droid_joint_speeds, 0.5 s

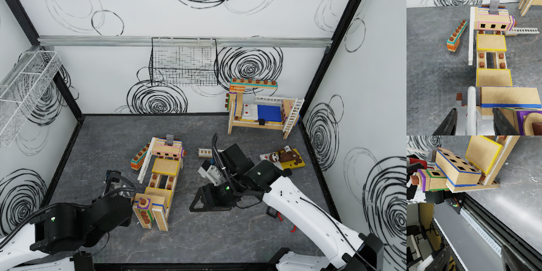R joints 39 70 67 -61 -38 28, 145 -55 233, -11 69 -72, 29 -67 -69, 56. L joints -65 49 53 -63 -38 -48, 172 174 230, 73 -13 -67, -14 -99 4, 41. Camera -131 -49 897, 64 -2 -77, -1 -100 1

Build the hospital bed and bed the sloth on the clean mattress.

[0.00, 0.00, 0.00, 0.00, 0.00, 0.00, 0.38, -0.18, 0.20, 0.55, -0.51, 0.04, -0.05, 0.53]
